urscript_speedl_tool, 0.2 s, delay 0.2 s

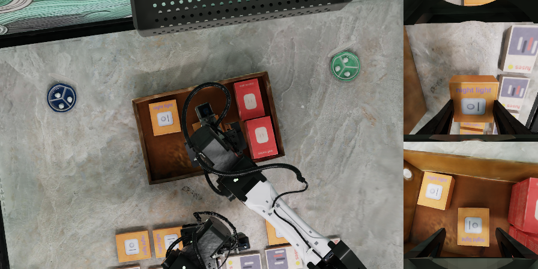R 19 1205 51, -22 88 42, 93 5 37, 87. L 8 1205 -199, 19 98 10, 18 6 -98, 62. Camera 1273, 0 100 4, 100 0 0

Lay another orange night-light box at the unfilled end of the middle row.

speedl(in_tool([-0.010, 0.003, 0.017, -0.03, -0.05, -0.02]), a=5) # right
rq_move(14) # right
speedl(in_tool([0.001, -0.005, 0.026, -0.01, 0.00, 0.03]), a=5) # left
rq_move(118) # left
